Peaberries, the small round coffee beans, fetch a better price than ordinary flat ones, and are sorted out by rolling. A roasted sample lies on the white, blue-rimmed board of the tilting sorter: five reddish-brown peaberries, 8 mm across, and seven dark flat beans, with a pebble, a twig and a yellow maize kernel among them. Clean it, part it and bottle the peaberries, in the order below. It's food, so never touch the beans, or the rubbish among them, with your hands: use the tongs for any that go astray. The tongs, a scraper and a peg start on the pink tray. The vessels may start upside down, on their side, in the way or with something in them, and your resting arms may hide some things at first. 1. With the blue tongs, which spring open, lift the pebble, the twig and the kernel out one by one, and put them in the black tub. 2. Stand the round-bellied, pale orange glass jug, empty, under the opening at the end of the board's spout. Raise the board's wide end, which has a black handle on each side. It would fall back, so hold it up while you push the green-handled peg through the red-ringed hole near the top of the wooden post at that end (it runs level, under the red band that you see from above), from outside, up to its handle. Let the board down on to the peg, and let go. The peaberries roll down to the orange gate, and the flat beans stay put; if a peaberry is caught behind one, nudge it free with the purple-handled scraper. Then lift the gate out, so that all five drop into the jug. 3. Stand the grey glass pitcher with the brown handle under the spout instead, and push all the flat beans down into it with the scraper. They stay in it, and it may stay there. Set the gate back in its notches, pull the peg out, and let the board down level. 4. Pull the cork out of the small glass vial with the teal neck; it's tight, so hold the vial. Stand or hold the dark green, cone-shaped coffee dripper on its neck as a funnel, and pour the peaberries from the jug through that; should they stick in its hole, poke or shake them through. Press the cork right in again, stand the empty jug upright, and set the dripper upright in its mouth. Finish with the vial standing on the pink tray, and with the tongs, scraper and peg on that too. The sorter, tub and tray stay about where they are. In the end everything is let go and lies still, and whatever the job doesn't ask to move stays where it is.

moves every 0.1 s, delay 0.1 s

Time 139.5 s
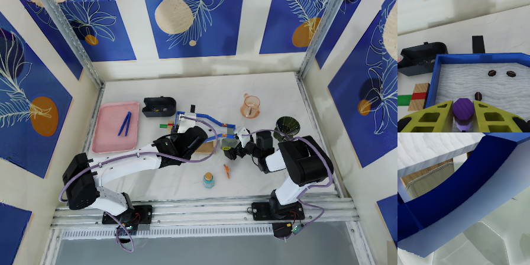C559 R519721370428539558564503577092 L473683367497546589598519493014

R512480492506500501500 L505504503502502497490
R514482490505499501500 L505504503502502497490
R513484488504497501500 L504507503502502498490
R515485484504497501500 L505506503
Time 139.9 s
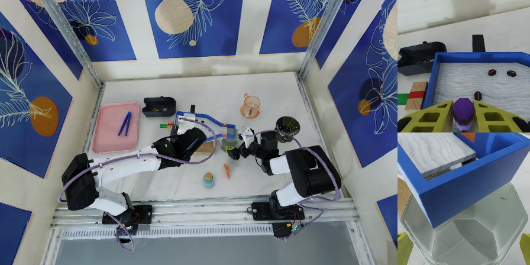C559 R523718369430538561566501575092 L473684367498544590598517494014

R516485480503496501500 L505506503
R519484475503496501500 L504506502
R521484473502495501500 L504506502
R525478480501494501500 L504506502
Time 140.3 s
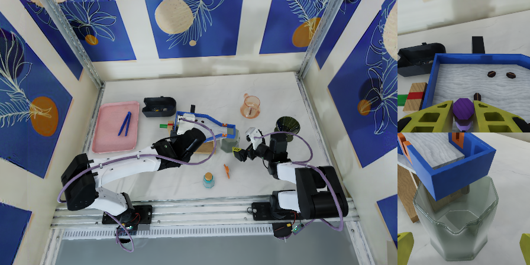C559 R531713365431536563568500574092 L473684367499543590599516494014

R527473488500493501500 L504506502
R527463500500492501500 L504506502
R526451508503492502500 L504506501
R520454507503491502500 L503505501
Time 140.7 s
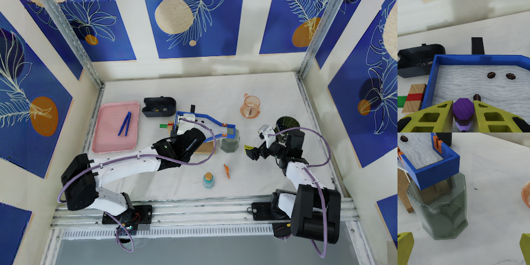C559 R543705365433537564569500572092 L473684367499542591599516493014

R515465503501491503500 L503505500
R505481496500492504500 L503505500
R498488493501493504500 L503505500
R495491493502494503500 L502505499
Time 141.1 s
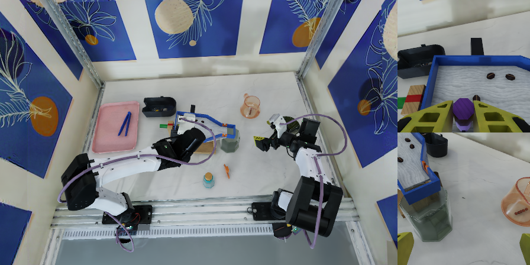C559 R549696368431537562567500574092 L474684368500542591598516493014

R496489496503496502500 L502505499
R497488499504496502500 L501504499
R498487500505497502500 L501504499
R499487501505497502500 L501504499
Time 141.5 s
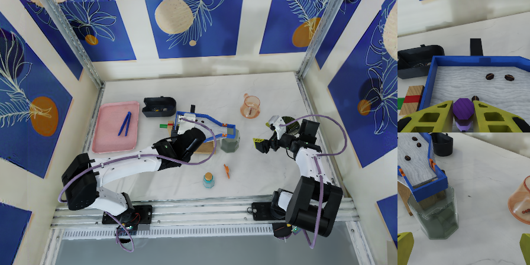C559 R548697366429537560565502576092 L474684368500542591599516493014

R500490501504498501500 L501504499
R500493501 L500504499
R500497500 L500504499
L500504499
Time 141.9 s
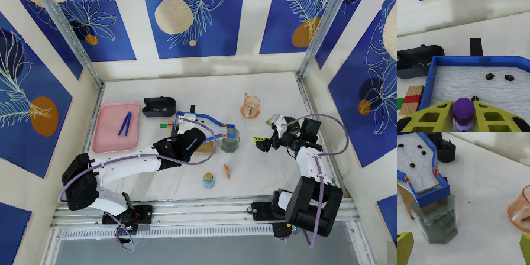C559 R548694367427533560563500578092 L474684368500542591599516493014

L500504499
L500504499
L506504495
L512504491498500502490
L519505491497499502490
L524506491497500501490
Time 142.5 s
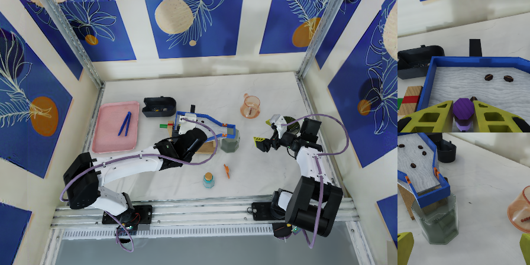C559 R548694366427533560563500578092 L475685368498541591599516494014

L525507490497500501490
L525507491497500501490
L524507491497501501490
L523507491497501501490
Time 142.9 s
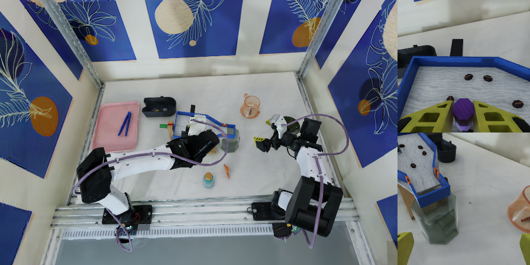C559 R548694366427533560563500578092 L484686367497541591598517495014

L520507491497501500490
L520506492497501500490
L518506492496501500490
L518506492496502501490
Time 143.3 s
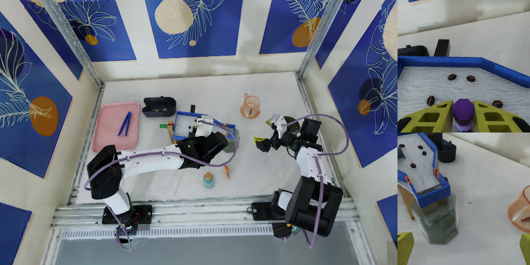C559 R548694366427533560563500578092 L490687367497541591599516496014

L518507494496502501490
L518507496497502501490
L518507498497502501490
L518507499497502501490
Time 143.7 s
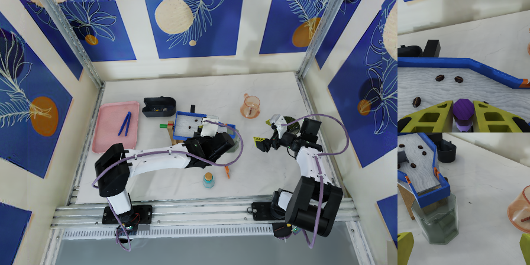C559 R548694366427533560563500578092 L494687367497541591599517496014

L518507500497502501490
L518506500497502501490
L518506500497502501490
L517506501497501501490
